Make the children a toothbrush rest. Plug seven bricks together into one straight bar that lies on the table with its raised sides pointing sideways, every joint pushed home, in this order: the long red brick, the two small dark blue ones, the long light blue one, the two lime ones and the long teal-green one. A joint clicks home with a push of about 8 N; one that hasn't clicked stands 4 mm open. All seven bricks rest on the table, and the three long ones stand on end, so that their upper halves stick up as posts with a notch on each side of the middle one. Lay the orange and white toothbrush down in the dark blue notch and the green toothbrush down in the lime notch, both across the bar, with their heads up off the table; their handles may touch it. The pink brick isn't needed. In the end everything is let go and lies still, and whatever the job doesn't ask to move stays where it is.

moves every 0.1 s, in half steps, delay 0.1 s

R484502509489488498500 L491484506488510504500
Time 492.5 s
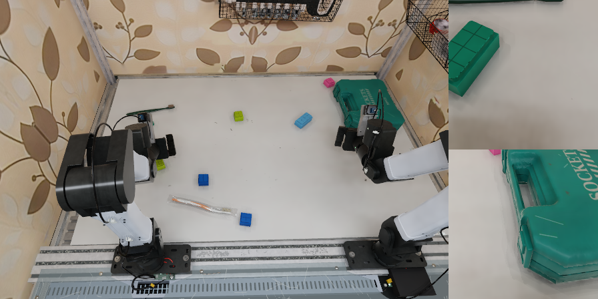C554 R614665392518541589598491484095 L448673384495555583599491511094

R471502519479476496500 L482468512476520508500
R457500529473466494500 L473456523469530511494
R449494533470460495500 L472456524465536510494
R446504527464456493500 L475492512456542509487
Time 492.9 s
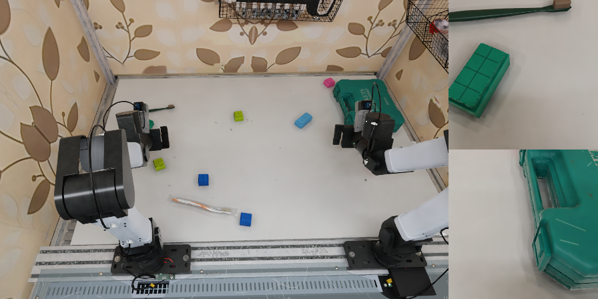C554 R610665395511548587599489494095 L444666389498561579600496506091

R446512520459456492500 L476520503447544508490
R445520514458454491500 L473538501442544507485
R446530510455454492500 L472538503445544507490
R445536507452454492500 L468528505448544506485
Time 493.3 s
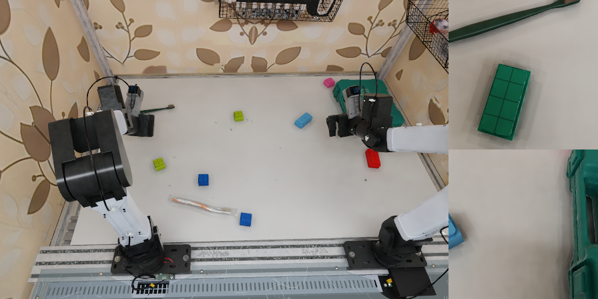C554 R603663402496560580598486516095 L436665395505576565599502489072

R443534506454454493500 L466524504451544506490
R443528506455454492500 L484520492461532501494
R446526502455454492500 L501518477473522497500
R458524491464466496500 L515516467482514495500
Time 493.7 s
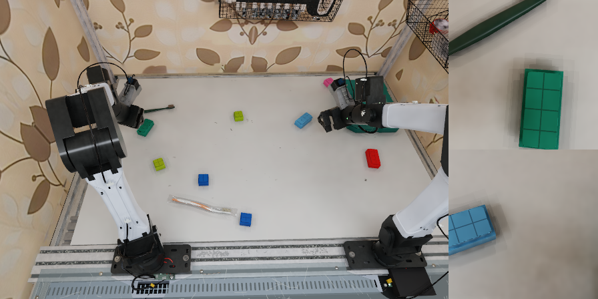C554 R597665406485573567593487535095 L429666401510586550596504473060

R458524487466466497500 L513508477489508495500
R461524483468468498500 L508504488493504496500
R458518494471470497500 L507502493496504495500
R465514491477476499500 L504500498
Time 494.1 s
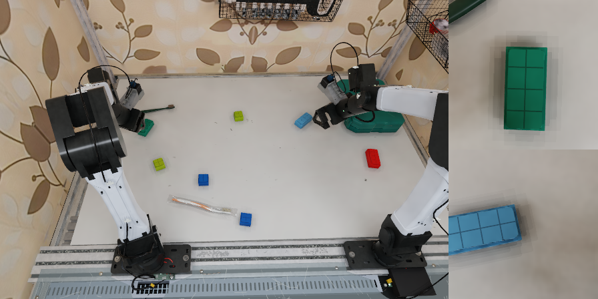C554 R592666409478583552585490551095 L431668397513590542595502468060

R469514485479478498500
R473514487479480498500 L499498504
R471512493479480498500
R470510495480480501500
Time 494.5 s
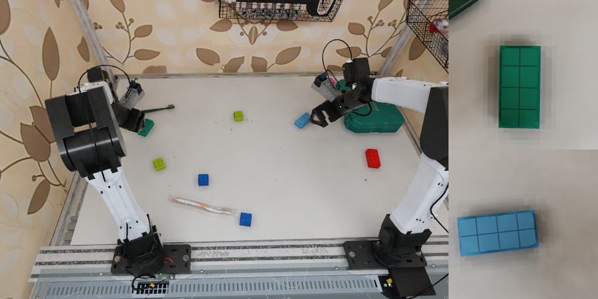C554 R589667410476587543580493559095 L431668396515590542594500467060

R471510493480480501500
R473512490480482501500
R477512487484486502500
R481510482487490501500
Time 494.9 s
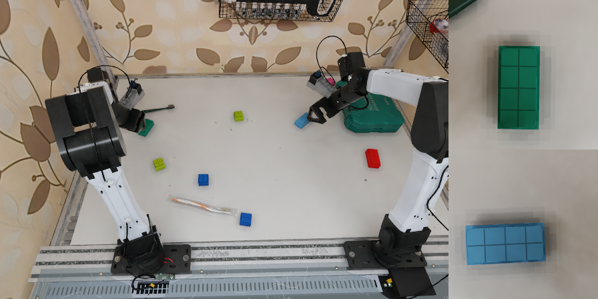C554 R587667412474589537576496564095 L431668396515590542594500467060

R485510483491492503500
R484508487493494503500
R487506491493494503500
R487506491493494503500
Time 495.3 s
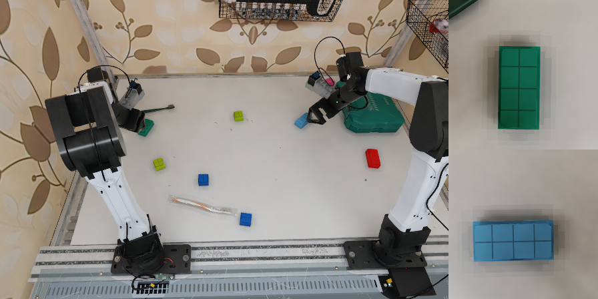C554 R586668411474590534575497566095 L431668397515590542594500467060

R488506492495496504500
R492504494
R495502497
hold
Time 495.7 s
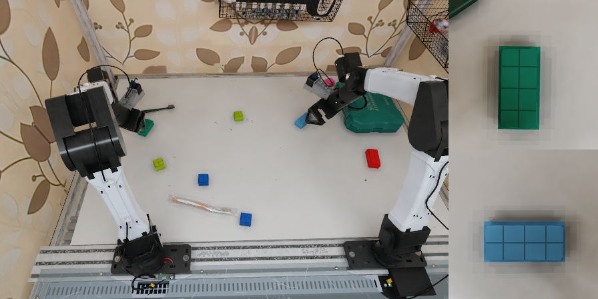C554 R585668410472590532574499567095 L431668397515590542594500467060

hold
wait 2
R489520517 L506512521
R475540534 L511524541
R467556546 L518534560
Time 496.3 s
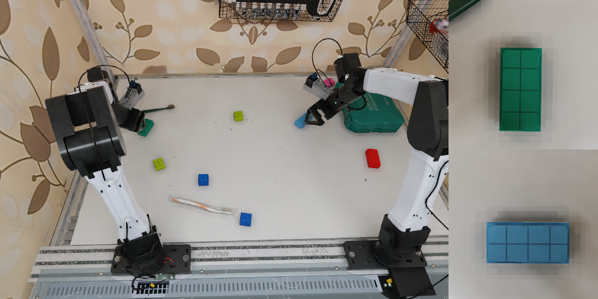C554 R584670410471591531573501568095 L431669398515590542595500467060

R471554548 L521534562
R483532539506504499500 L520522547
R495520533508506498500 L510520535501500503500
R501514527510506499500 L506522528
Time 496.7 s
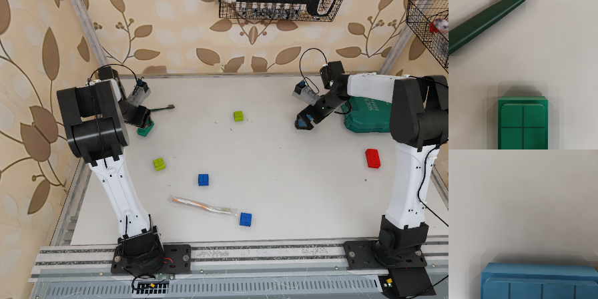C554 R579680414471592527572503569095 L434674406517590541594498466060

R502518523508506498500 L505526525
R503522517506506499500 L507526519
R506518509502506497500 L507520512
R507512504502504497500 L505516511
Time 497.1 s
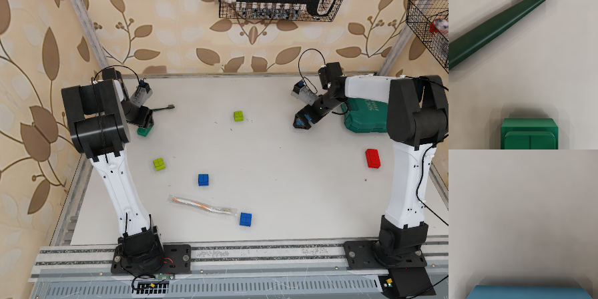C554 R578682417470591530572501569095 L434678409517590541594498466060

R507508504 L503516509
R508506503 L503520507
R508508503 L502524504
R507508500 L504522501
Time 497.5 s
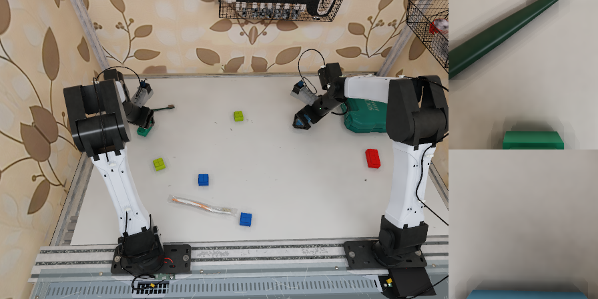C554 R578682417470590530572501569095 L434680411517589542594498466060

R507508500 L506518499
R506506499 L507514497
L506514494
L507514493
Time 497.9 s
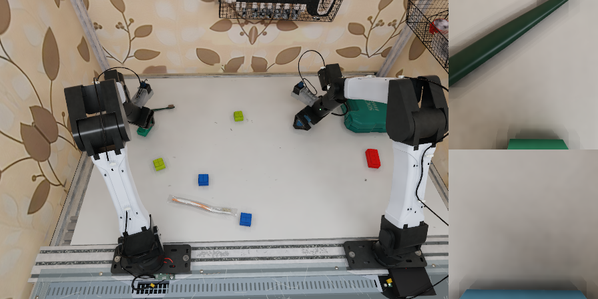C554 R579683417472591531573500568095 L434681412516589543594499466060

L507514493
L507514493
L504514491
L501510491
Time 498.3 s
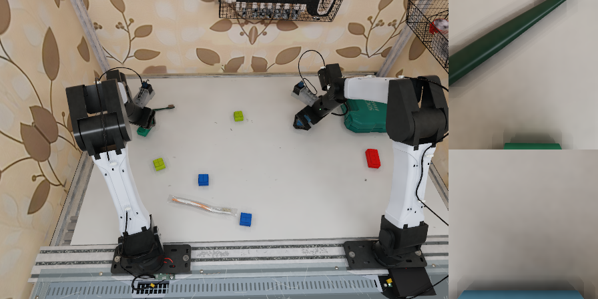C554 R579683417472591531574499568095 L435682411515589542594500466060

L499504494
hold
hold
hold
R500500500500500500460 L500498500502500501460
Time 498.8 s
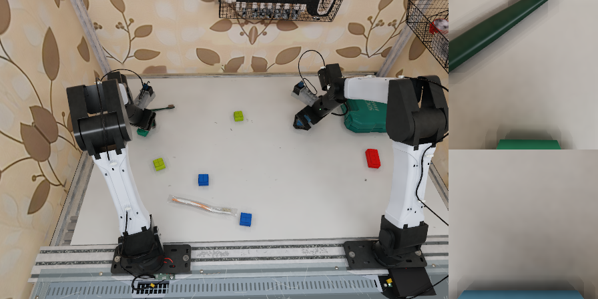C554 R579683417472591531574499568095 L435683411515590541594500467060

R500500500500500500460 L500498500502500501460
R500500500500500500460 L499498502502500501460
R499502497500500500460 L500498500500500500469
R499502497500500500460 L500498500500500500469
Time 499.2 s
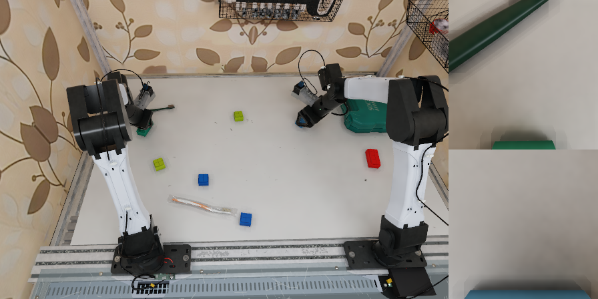C554 R579683417472591532574499568063 L435683411515590541594500467031

R499502497500500500460 L500498500500500500469
hold
hold
hold
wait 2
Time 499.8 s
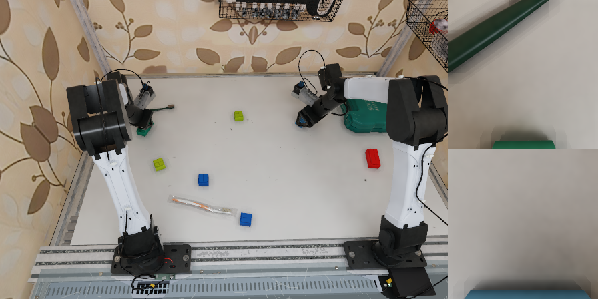C554 R579683418472590532574499568063 L435683411515590541594500467031

hold
R497468493498502499490 L501468496500490500490
R494436487497504501490 L502438489501480498490
R488408471497506501490 L506412480501468498490
R481382461502506501490 L512388474504462501490
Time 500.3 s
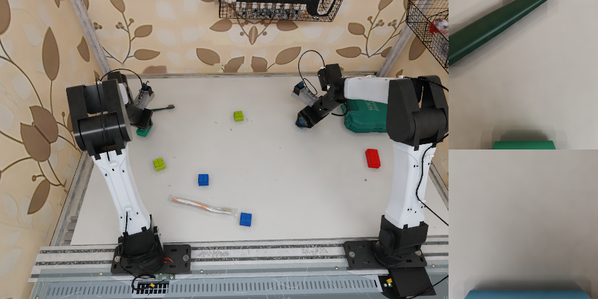C554 R579683416472591530574501567063 L435681409513591540596499472031

R471388450506508502490 L517402463504462501490
R467412437508508503490 L520432448503462499490
R467450423504510501490 L519464436498462499490
R467470423502510501490 L519480428498462499490
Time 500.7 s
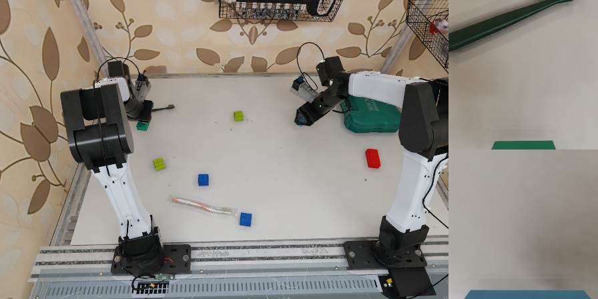C554 R573671406473591530575501566063 L438669403505590544599500488031

R466470432506512502490 L521480432503464499490
R464462442511512502490 L521474435506464502490
R476456472514512504490 L510472466511472502490
R474456473514512504490 L509472468511472502490
